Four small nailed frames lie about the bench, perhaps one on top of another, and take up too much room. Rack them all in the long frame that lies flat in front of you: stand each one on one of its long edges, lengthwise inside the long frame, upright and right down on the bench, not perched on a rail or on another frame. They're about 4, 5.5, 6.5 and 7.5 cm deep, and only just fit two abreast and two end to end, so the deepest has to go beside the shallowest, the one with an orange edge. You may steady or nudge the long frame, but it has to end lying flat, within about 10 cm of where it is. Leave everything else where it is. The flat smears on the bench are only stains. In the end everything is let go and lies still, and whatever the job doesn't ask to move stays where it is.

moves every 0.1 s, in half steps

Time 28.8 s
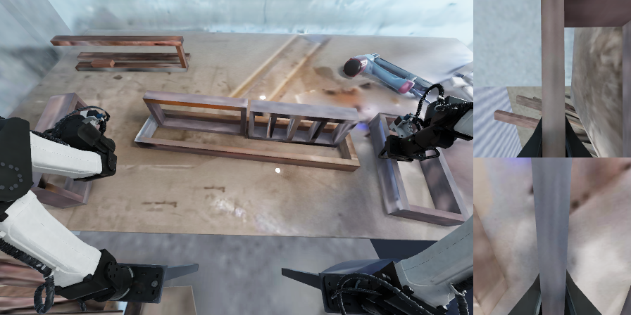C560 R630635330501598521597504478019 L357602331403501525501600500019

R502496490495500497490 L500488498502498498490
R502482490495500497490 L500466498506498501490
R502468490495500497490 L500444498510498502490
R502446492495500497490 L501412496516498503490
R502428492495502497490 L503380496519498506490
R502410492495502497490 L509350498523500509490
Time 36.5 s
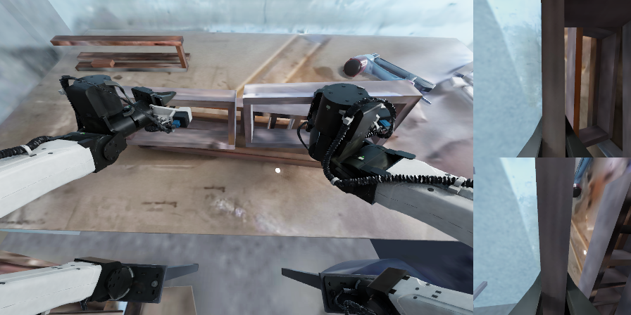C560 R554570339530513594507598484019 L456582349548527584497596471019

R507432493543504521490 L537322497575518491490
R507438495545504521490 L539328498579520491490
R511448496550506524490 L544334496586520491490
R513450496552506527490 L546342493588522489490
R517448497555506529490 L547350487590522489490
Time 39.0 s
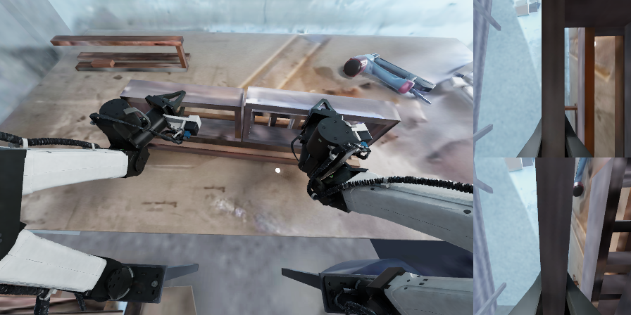C560 R556581340534500594497600501019 L461585354555497583501600502019

R504430491533498517490 L524396462570510496490
R502432490531498516490 L522406464566510497490
R502432490531498516490 L521418465560508498490
R502432492531498516490 L520428469553508500490
R502432492531498516490 L516438473547508499490
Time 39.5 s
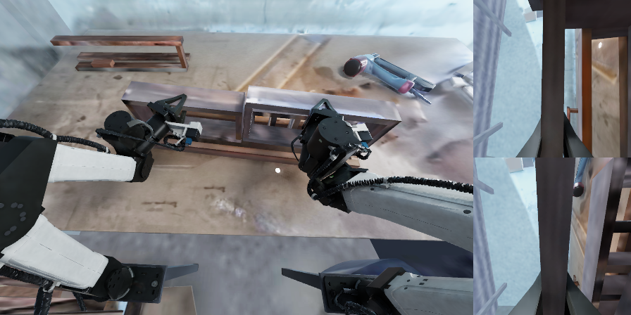C560 R556581340534499594497600502019 L462587352557489581502599512020

R502432492531498516490 L513446476541506500490
R502432492531498516490 L508454479535504501490
R502432492531498516490 L504462482529504500490
R502434492529498516490 L496470487524504501490
R502438492528498514490 L494478489520504500490
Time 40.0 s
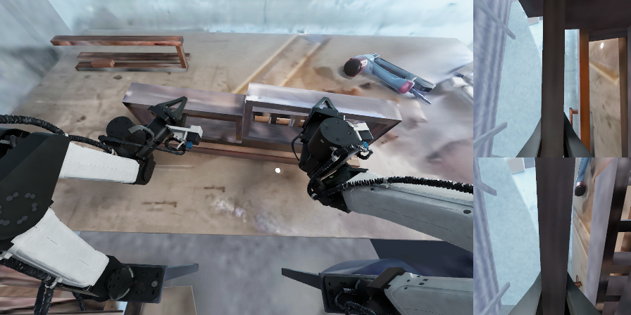C560 R556579340534497594495600505019 L462588351558485580502599517020

R502444492526498513490 L489482492516502501490
R502448492524498513490 L481488494512502500490
R502450492522498513490 L475486495511500498490
R502452492522498513490 L473460491521500498490
R502454492520498512490 L482438488527502497490
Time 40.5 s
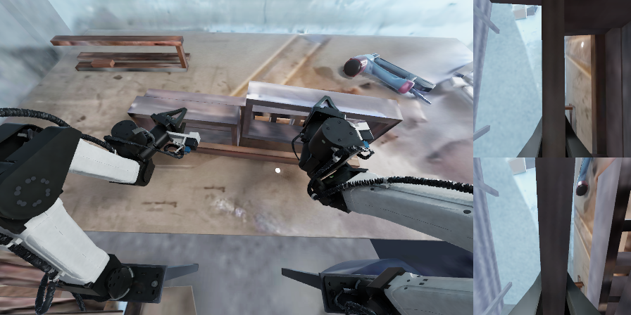C560 R556578340534496594495600506019 L458601353557498582500600503019

R502454492520498512490 L488436487527502497490
R502454492520498512490 L487450491521502498490
R502454492520498512490 L485466495515500499490
R502454492520498512490 L484478499508498500490
R502454492520498512490 L482494500504498501490
R501456494520498510490 L481502502500498500490
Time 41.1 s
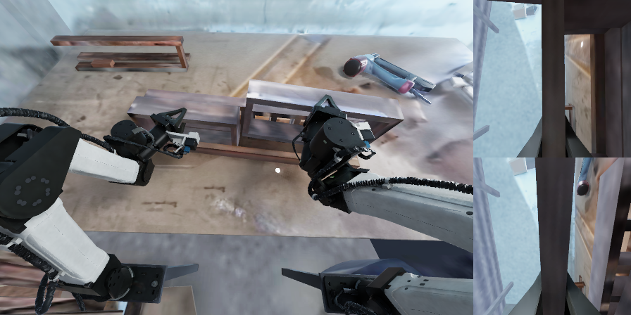C560 R556577339534495594494600508019 L458601353557498582500600502019

R501462494518498510490 L483510503496498501490
R501470496515500509490 L483514505
R500476498513500509490 L481516504496496501490
R500476498513500509490 L481514502496496501490
R500476498513500509490 L481514502496496501490
R500476498513500509490 L481514502496496501490
R500476498513500509490 L481514502496496501490
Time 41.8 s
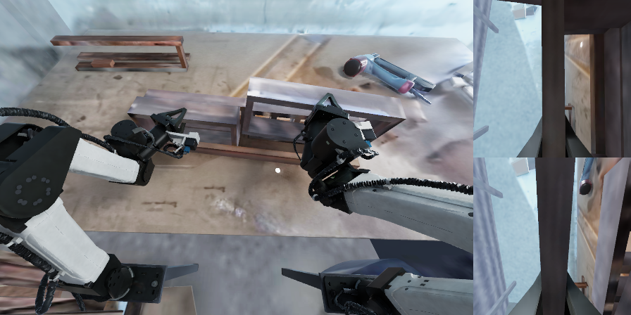C560 R556575339534493594494599510019 L458601353557498582500600502019

R500476498513500509490 L481514502496496501490
R500478498511500508490 L483514503496496501490
R500482498509498508490 L483514503496496501490
R498486500507498505490 L483514503496496501490
R500488500507500505490 L481514502496496501490
R500488500507500505490 L483514503496496501490
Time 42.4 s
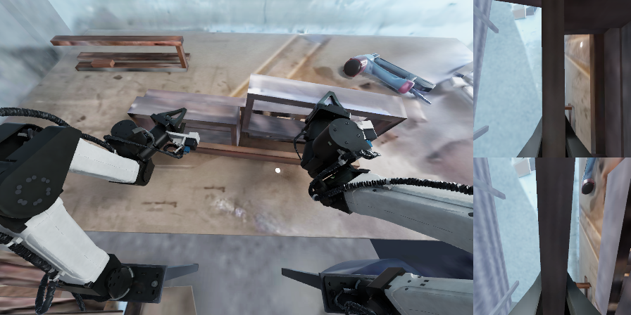C560 R557574339534491593493599513019 L458601353557498582500600502019

R500488500505500505490 L483514503496496501490
R500490500505498505490 L483514503496496501490
R498492500503498505490 L483514503496496501490
R498492500503498505490 L481514502496496501490
R496494501 L483514503496496501490
R495496503 L483514503496496501490
R488504508499498504490 L483514503496496501490
R484510511495498503490 L483514503496496501490
R476520518492498500490 L481514502496496501490
R471530525488498500490 L483514503496496501490
R463540531486498499490 L483514503496496501490
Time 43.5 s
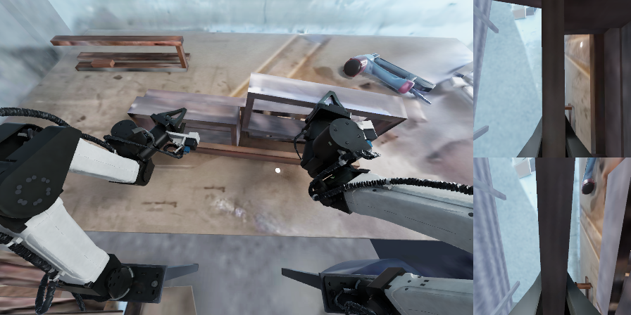C560 R556573339535491593492599513019 L458601353557498582500600502019

R456550536484496499490 L483514503496496501490
R458562538484496497490 L481514502496496501490
R460570539484496497490 L483514503496496501490
R465580534484496497490 L483514503496496501490
R469584531487494495490 L483514503496496501490
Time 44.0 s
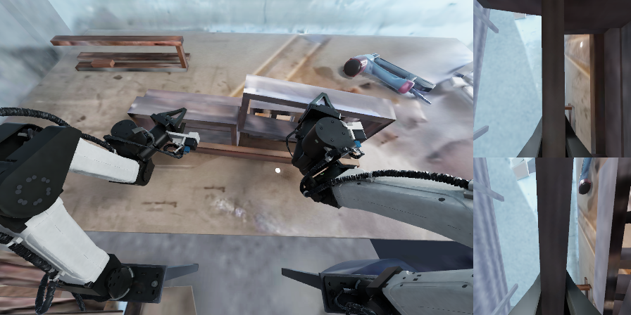C560 R554577341537492593491599512019 L458601353557498582500600502019

R472586527487494495490 L483514503496496501490
R470598527483492495490 L483514503496496501490
R470612527481490494490 L483514503496496501490
R468622526479488494490 L483514503496496501490
R466634526475486491490 L484514501496496501490
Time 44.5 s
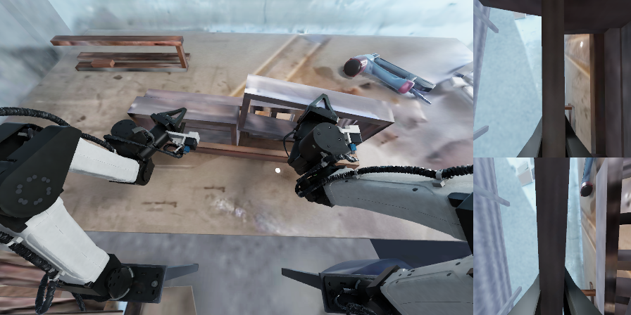C560 R555578341541487590490598518020 L458601354557498582500600502019

R464644525472484488490 L484514501496496501490
R460654527466482485490 L484514501496496501490
R456662528459480480490 L484514499496496501490
R453672529454478474490 L484514499496496501490
R453684531449478469490 L484514499
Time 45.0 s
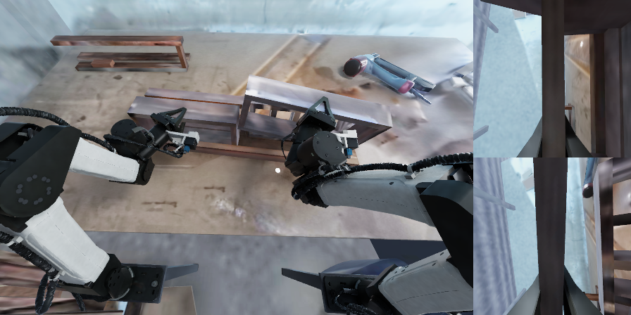C560 R555579340544483588488596524020 L458601354557498582500600502019

R453692533445478469490 L484514499
R452700535442478466490 L484514499
R450702535438476463490 L484514499
R452704537436476463490 L484514499
R451702539434474462490 L484514499
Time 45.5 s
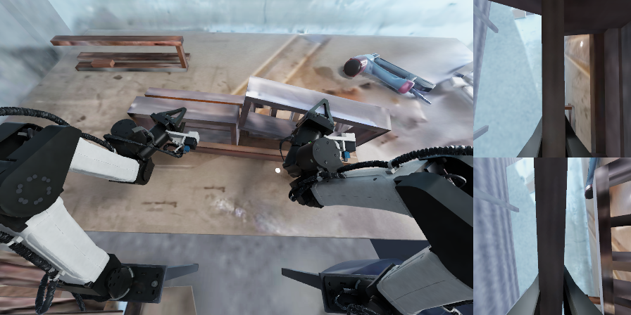C560 R555580339546480587489595528021 L458601354557498582500600502019

R449702539434474464490 L484514499
R451700539434474464490 L484514499
R451700539432474464490 L484514499
R449702541432474464490 L484514499
R449702541432474464490 L484514499
R451700539432474464490 L484514499
R451700539432474464490 L486514497
R449694539434474464490 L486514497
R451688539434474464490 L486514497
R449672539436476465490 L484514497
R450658537438476465490 L486514497
R450636537440478465490 L486514497
R450616537442480466490 L486514497
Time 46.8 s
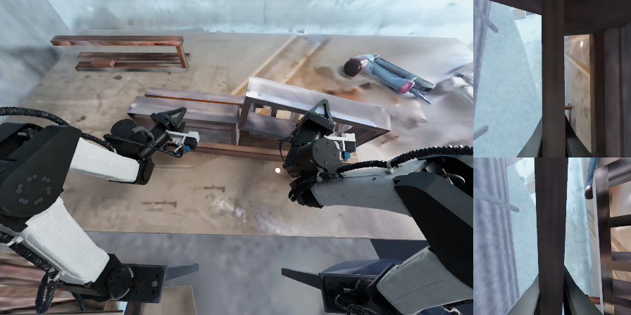C560 R555580339546481587489596527020 L458601354557498582500600502019

R450594535445482467490 L484514499
R453576533451484468490 L484514499
R453554533457484471490 L484514497
R453532529461486470490 L486514497
R454514527465488471490 L486514497
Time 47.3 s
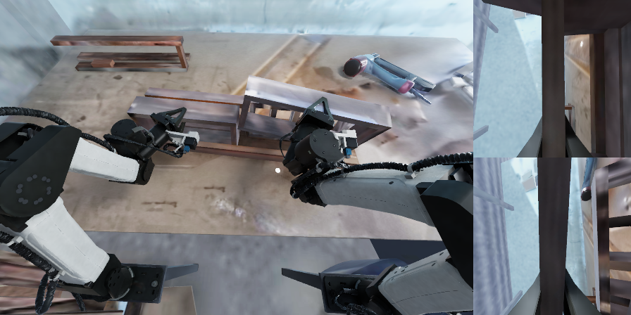C560 R555579341546486588491598520019 L458601354557498582500600502019

R457496522473488474490 L484514497
R460480516476490477490 L484514499
R463468513482492480490 L486514499
R467460510485492485490 L484514497
R472456507488494489490 L484514497
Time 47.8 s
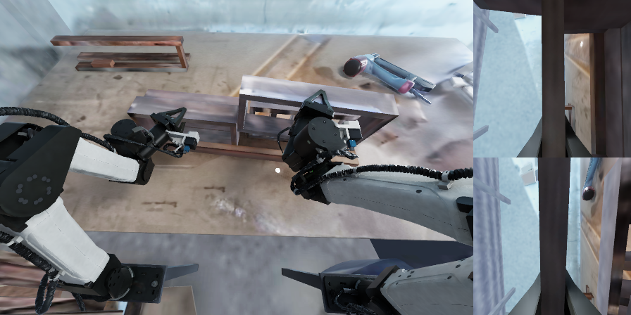C560 R552574341544488589497599514019 L458601354557498582500600502019

R477464504488494489490 L486514497
R476474505487494491490 L486514497
R476490507486494489490 L486514497
R475500511486494489490 L486514497
R477504512488494489490 L484514497
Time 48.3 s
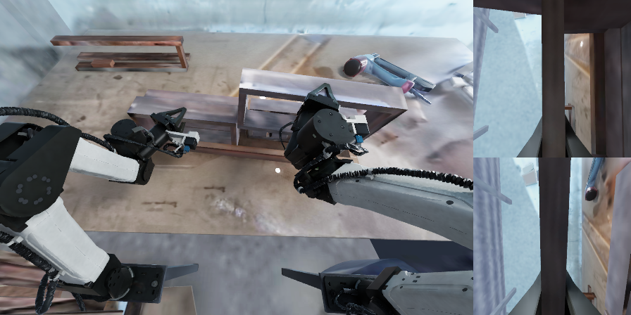C560 R552569340544489589497599514019 L458601354557498582500600502019

R477504514487494491490 L484514499
R477504514487494491490 L486514497
R477504512487494491490 L484514499
R477504512489494492490 L486514497
R477506512489494492490 L486514497
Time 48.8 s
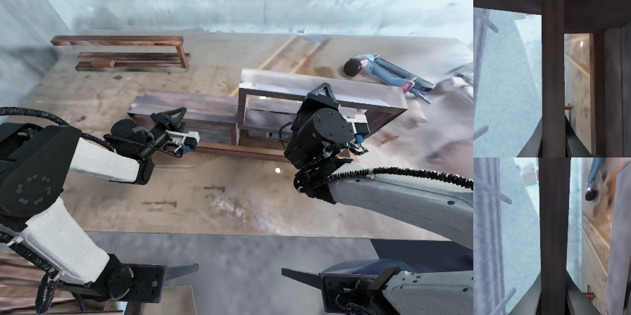C560 R552569340544489589497599514019 L458601354557498582500600502019

R477508514487494491490 L484514497
R477512514487494491490 L486514497
R476522518485494491490 L486514499
R473534521483494493490 L484514499
R472548527479494492490 L484514497
R469560531477494493490 L486514497
R466572536473494493490 L486514497
R465584540471494492490 L484514499
R463596544471492490490 L484514497
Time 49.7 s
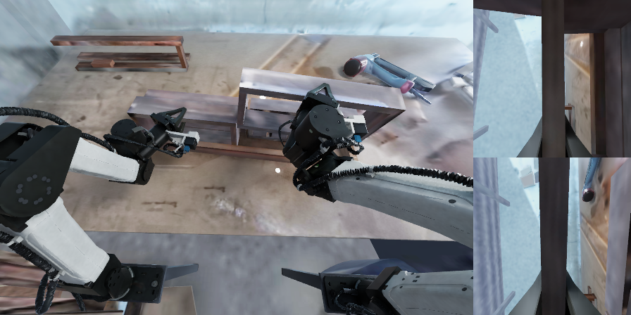C560 R552570341546491588495599512019 L458601354557498582500600502019

R460606547471490490490 L484514497
R456614546474488489490 L486514497
R453616544474486487490 L486514497
R452620537475482485490 L486514497
R450622535473480484490 L486514499
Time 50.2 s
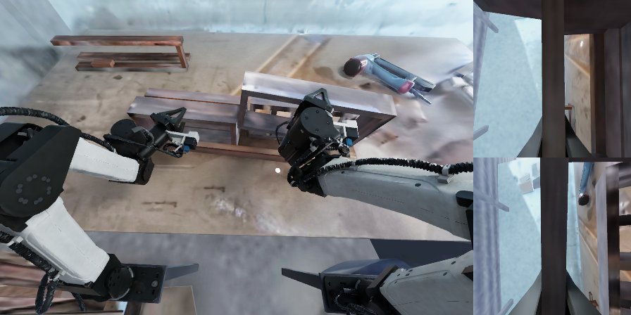C560 R553575343551492586493599513019 L457601354557498582500600502019

R449630533471478484490 L486514497
R449642533471478484490 L486514497
R447654530467476481490 L486514497
R445664530465474481490 L486514497
R445674530462474478490 L486514497
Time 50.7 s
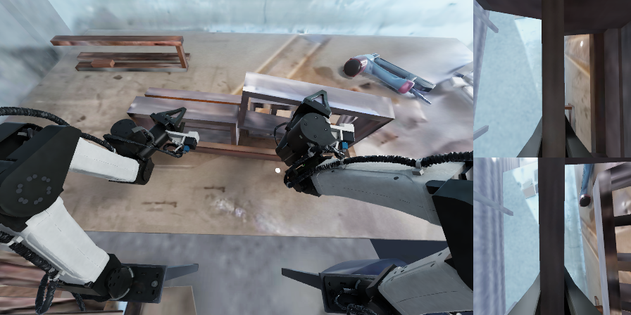C560 R554577343554489584491598519020 L457601354557498582500600502019

R445686528456472473490 L486514497
R445694528453472470490 L486514497
R447702528449472467490 L486514497
R449706529448472465490 L486514497
R451710529446472463490 L486514497
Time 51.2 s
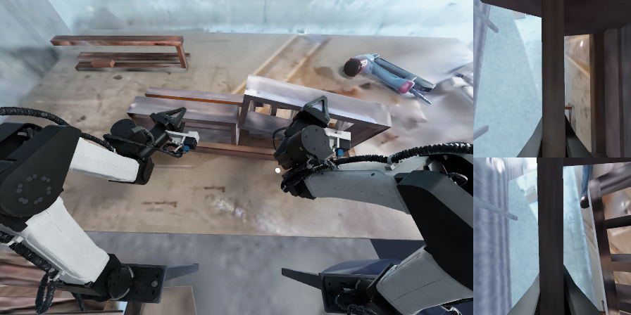C560 R555579341557486581488596525020 L457601354557498582500600502019

R500500500500500500490 L486514497
R500500500500500500490 L486514497
R493492507 L486514497
R490494508 L486514497
R490494508496496497490 L486514497
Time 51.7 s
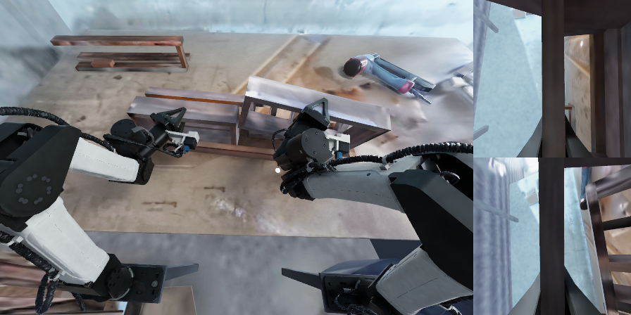C560 R556580340558486580488596526019 L457601354557498582500600502019

R490496510496496497490 L486514497
R488496510496496497490 L486514497
R488496510497494495490 L486514497
R488494510495494495490 L486514497
R488494510495494497490 L486514497
R490492510493492496490 L486514497
R487492512489490494490 L486514497
R485498515484486491490 L486514497
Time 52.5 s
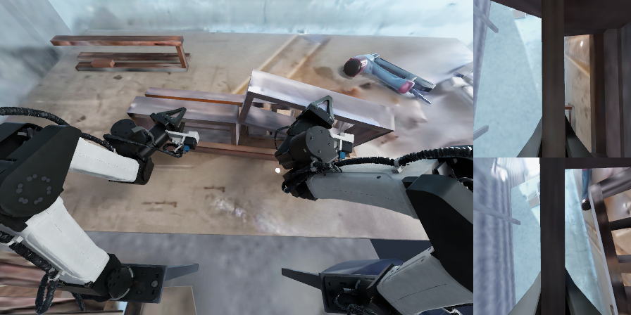C560 R557576338560486579485595528019 L457601354557498582500600502019

R484506519476484487490 L486514497
R481514523473482484490 L486514497
R481520523469480484490 L486514497
R479528524469480484490 L486514497
R479534524469480482490 L486514497
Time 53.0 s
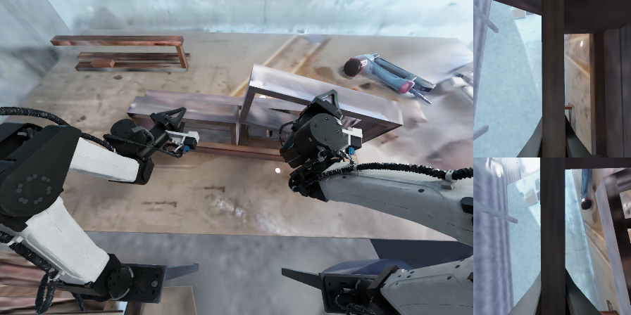C560 R557572338558490581484596523019 L457601354557498582500600502019

R476542526467482481490 L486514497
R473548525465484479490 L486514497
R468554526464484474490 L486514497
R466556526465486473490 L486514497
R464556525467486473490 L486514497
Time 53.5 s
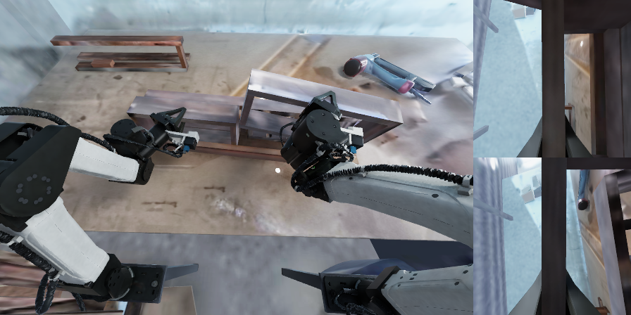C560 R557573338556493583487598517019 L457601354557498582500600502019

R462556525467488473490 L486514497
R464556525467488473490 L486514497
R466558526467488473490 L486514497
R466556526467490473490 L486514497
R466556526468490475490 L486514497
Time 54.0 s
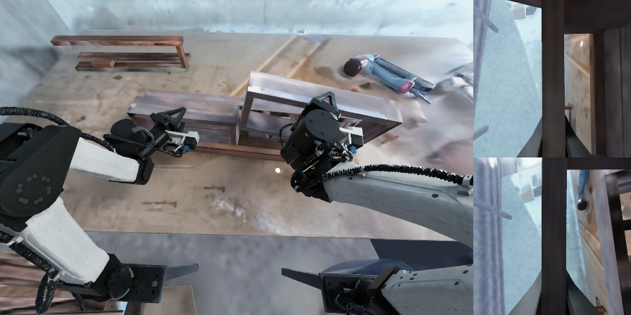C560 R556574338556494583488598516019 L457601354557498582500600502019

R469554524468490475490 L486514497
R469554524468490475490 L486514497
R469554524468490475490 L486514497
R469554524470490476490 L486514497
R469552524470490476490 L486514497
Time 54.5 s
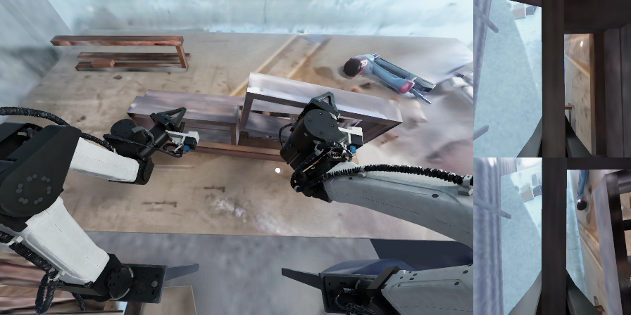C560 R556574338555494583488598515019 L457601354557498582500600502019

R471552525470490478490 L486514497
R469554524470490476490 L486514497
R469556524468490475490 L486514497
R467560524466490475490 L486514497
R464564525465490473490 L486514497
R460570525461488470490 L486514497
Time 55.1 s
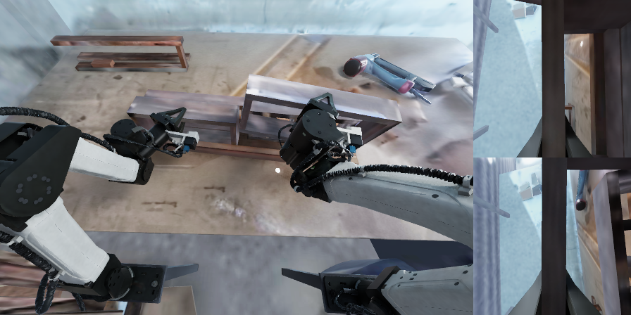C560 R556575338555495583490599512019 L457601354557498582500600502019

R458576524459488469490 L486514497
R458580526457488469490 L486514497
R456584528457488469490 L486514497
R456586528461488470490 L486514497
R456588528463488470490 L486514497
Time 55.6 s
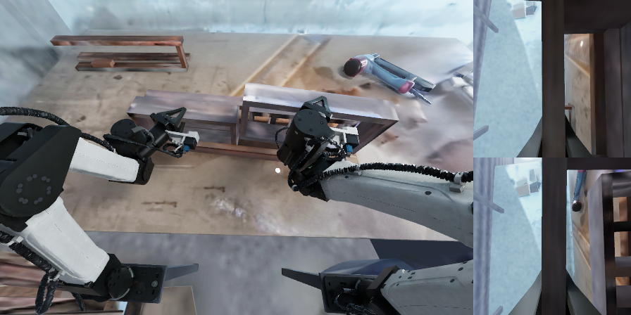C560 R554579340554499584495600505019 L457601354557498582500600502019

R458590526465490473490 L486514497
R460586525467490473490 L486514497
R460582525469490473490 L486514497
R463578523470492476490 L486514497
R463574523472492476490 L486514497
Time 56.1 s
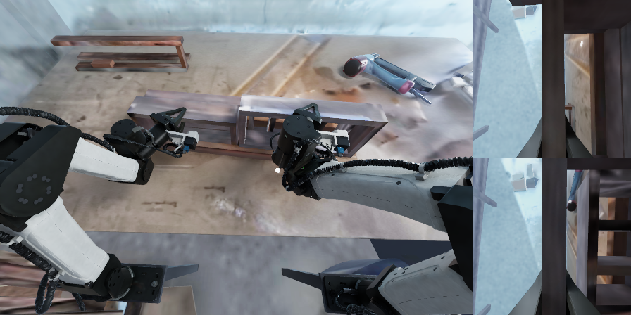C560 R552587342553501585500600498019 L457601354557498582500600502019

R465568520474492478490 L486514497
R468562518476492479490 L486514497
R470558516478492479490 L486514497
R471558515476494479490 L486514497496498501490
R473556513476494479490 L486514497
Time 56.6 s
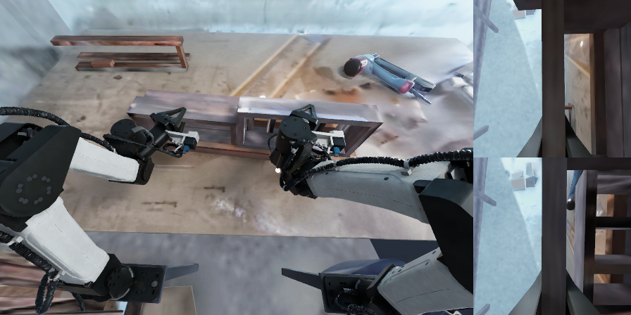C560 R551588343553501585500600499019 L457601354557498582500600502019

R473556513474494478490 L486514497
R473556513474494478490 L486514497
R473556513474494478490 L486514497
R473556513474494478490 L486514497496498501490
R473556513474494478490 L486514497
R476556509474492478490 L486514497
R478556506476490479490 L486514497
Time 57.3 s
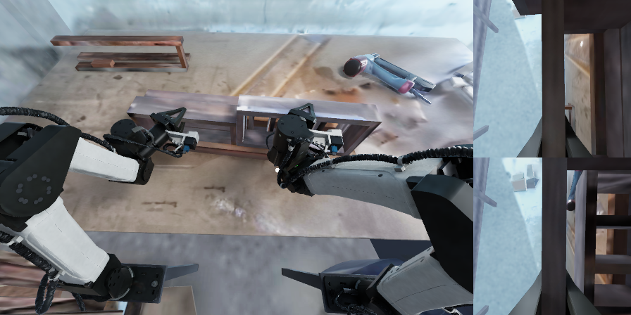C560 R551588344554501584501600499019 L457601354557498582500600502019

R479556504476490479490 L486514497
R479556504474490478490 L488514498
R479556504473490480490 L486514497
R479556504473490480490 L486514497
R481556504473490480490 L486514497
R481556504475490481490 L486514497496498501490
R483556505477488481490 L486514497
R487558504477488481490 L486514497
R489560504479486482490 L486514497
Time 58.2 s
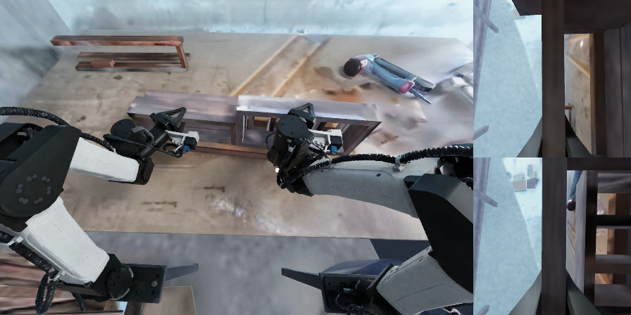C560 R550588344554500584501600500019 L457601354557498582500600502019

R491564504481486482490 L486514497
R493572505481486484490 L486514497
R493578505479486484490 L486514497
R495586505477486483490 L486514497
R495594507475486483490 L486514497
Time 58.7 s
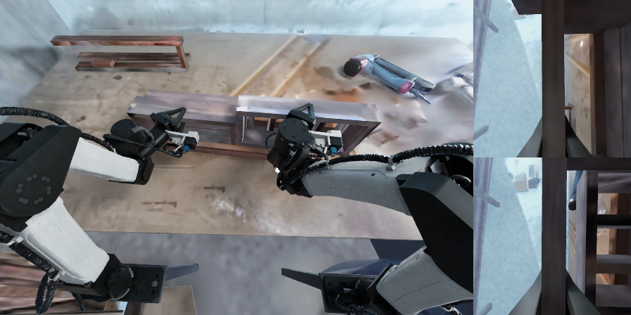C560 R550588344554498584501600502019 L457601354557498582500600502019

R494602509475486483490 L486514497496498501490
R492612509471486482490 L488514498
R490616508471484482490 L486514497
R490620508469484484490 L486514497496498501490
R490622508467484483490 L486514497
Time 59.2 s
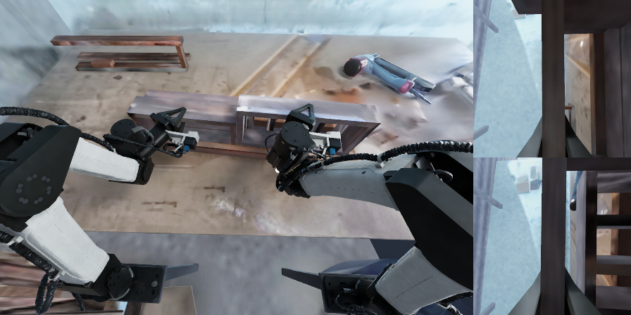C560 R551589344554496584500600505019 L457601354557498582500600502019

R490624508467484483490 L486514497496498501490
R491612506467484481490 L488514498
R493588505469484484490 L488514498
R498570502473488484490 L486514497496496501490
R498564500475488485490 L486514497496496501490
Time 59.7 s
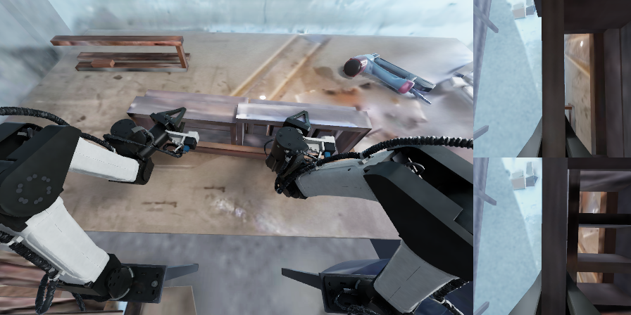C560 R550597345552499585501600501019 L457601354557498582500600502019

R498564500475488485490 L488514498
R498564500475488485490 L486514497
R498564500475488485490 L486514497
R498564500475488485490 L486514497496498501490
R500566500475488485490 L488514498
R498562500476490485490 L486514497496496501490
R498562500476492485490 L486514497
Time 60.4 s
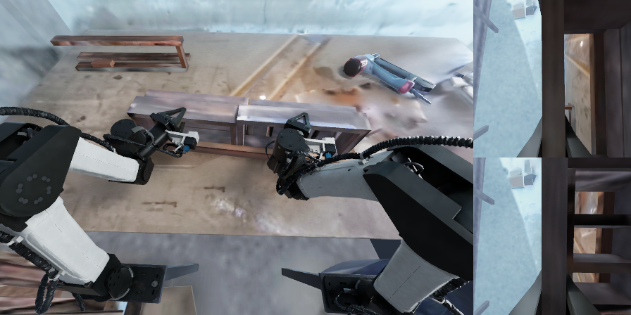C560 R551598345551499586501600500019 L457601354557498582500600502019

R500566500476492485490 L488514498496498501490
R502576500476492487490 L486514497496498501490
R504580501476492487490 L486514497496496501490
R504580501476492487490 L488514498
R502586498476492487490 L486514497496498501490
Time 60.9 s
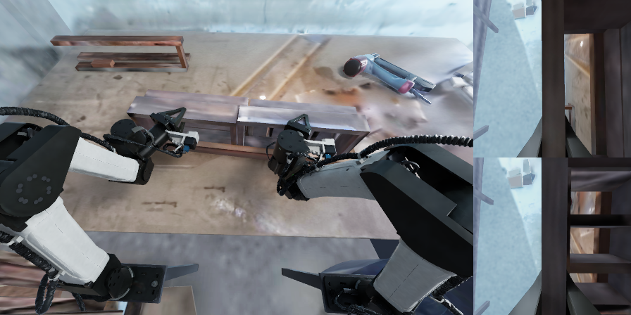C560 R551600345551500586500600500019 L457601354557498582500600502019

R500588498474492487490 L486514497
R502590498474492487490 L486514497496496501490
R502590498474492487490 L488514498
R502590498474492487490 L486514497496496501490
R502590498472492486490 L486514497496498501490
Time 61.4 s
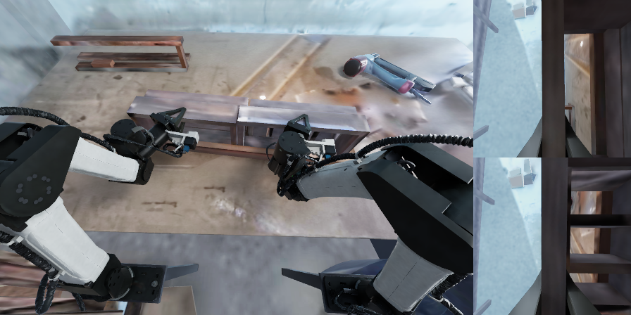C560 R551600345550499586500600501019 L457601354557498582500600502019

R502590500472492486490 L486514497
R502590500472494488490 L486514497496496501490
R502590500472494488490 L486514497
R502590500472492488490 L488514498
R502590498472494488490 L486514497496496501490
R502584500472494486540 L486510497496498501540
R502578500472494488540 L486506497496496501540
R505570497470496486540 L491502496496498501540
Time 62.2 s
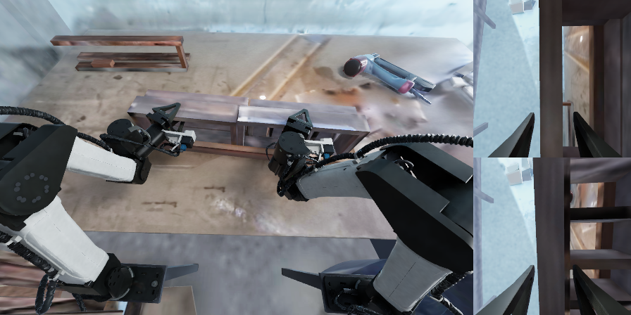C560 R549600346546499589497600503058 L453602355554500584500600500059

R512564492469502482511 L512494492498502502512
R515564487467504479505 L515490485498506502506
R514564480465506479500 L512486480
R509564467464506478500 L504482468
R503562454462508478500 L499476455502506500500
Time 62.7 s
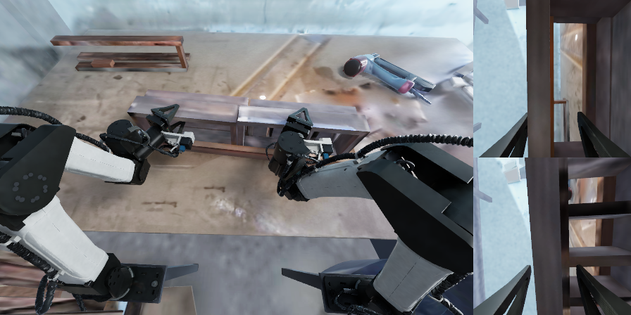C560 R548600346544500590495600503066 L451605354553504585500600495067

R497558434462508478500 L492470437500506500500
R490558418458508475500 L490460429500508502500
R498556408456510475500 L494458417498510502500
R509554402455514473500 L499462414495512503500
R521554406453516468500 L509470416491514502500
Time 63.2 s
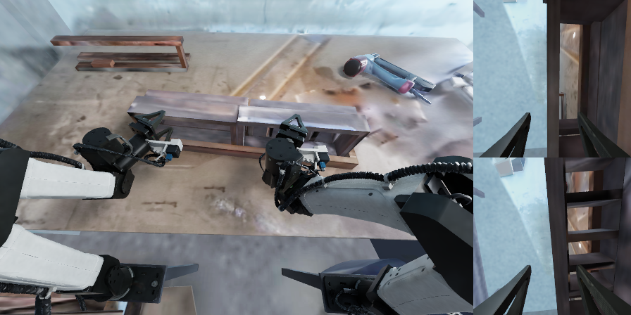C560 R539597335538507592490599497066 L444601343549508587500600491067

R530558410454516466500 L515476424489514502500
R540564424456516463500 L520484439489514502500
R546564434459516461500 L523494447489514502500
R547562446465516460500 L524502462492514500500
R547558456469516459500 L525504468496514501500
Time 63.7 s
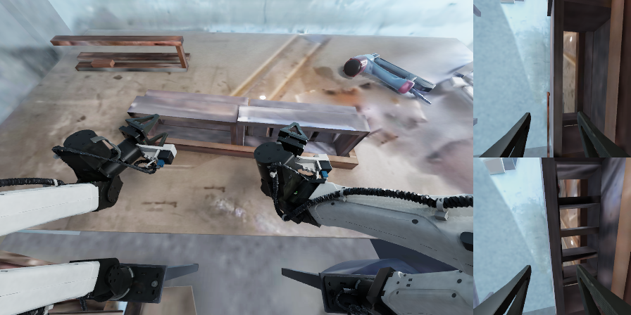C560 R538598328538515591489599488066 L443598336550513586499599485067

R544552462473514460500 L524500474500514502500
R544548464475514462500 L523496476502512500500
R544546464475514462500 L523492476504512501500
R544546464475514462500 L525490476504512501500
R544544466477514463500 L525490478504512501500
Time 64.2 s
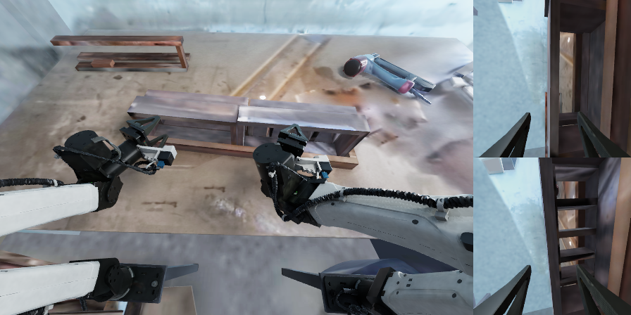C560 R538599328538516591490599487066 L443599336550514585499599484067

R542542465477514463500 L525488478504512501500
R542542465477514463500 L525488478504512501500
R542542465477514463500 L525488478506512501500
R542542465477514463500 L525486478506512501500
R542540465477514463500 L525486478506512501500
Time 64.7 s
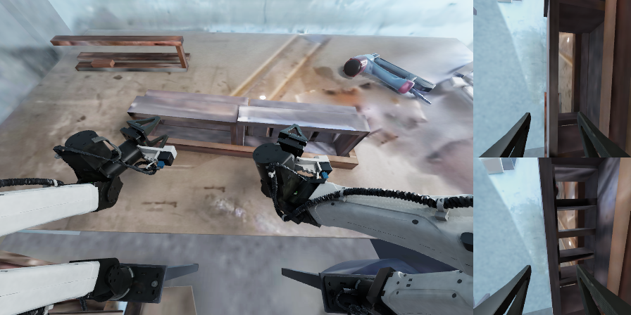C560 R539599328538517591490599486066 L443599336551515585499599483067

R542540465477514463500 L525486478506512501500
R542540465479514463500 L525486478506512501500
R541538467479514463500 L525486478506512501500
R541538467479514463500 L522486482506512501500
R541538467479514463500 L517490487504508501500
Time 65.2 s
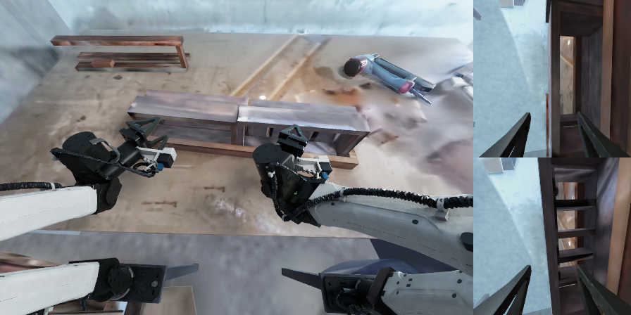C560 R539599328539517591490599486066 L444598334553514584498599485067

R541538467479514463500 L512496492
R541538467479514463500 L509498494
R539540469478512465500 L509498496
R534536472478510467500 L509498496
R527530479481506474500 L509500496
